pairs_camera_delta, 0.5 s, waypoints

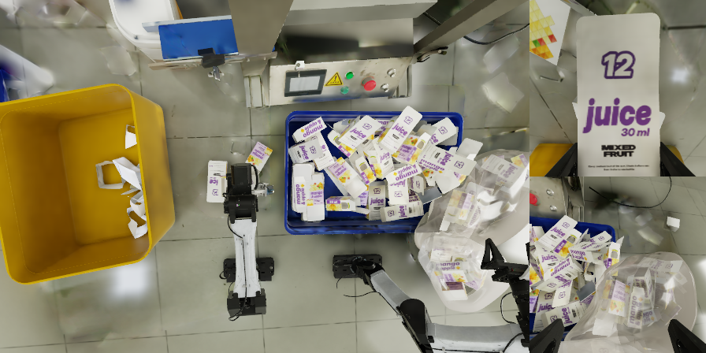R 639 180 713, 13 -81 56, 99 7 -13, 95. L -107 35 936, -27 -17 95, -1 99 17, 67. Camera 1063, 6 11 -99

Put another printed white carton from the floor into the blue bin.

R: position x=+0 y=+0 z=+0 rotation rx=+0.0 ry=+0.0 rz=+0.0 | L: position x=+10 y=+25 z=-152 rotation rx=+16.5 ry=+7.5 rz=-15.2 grip=-2
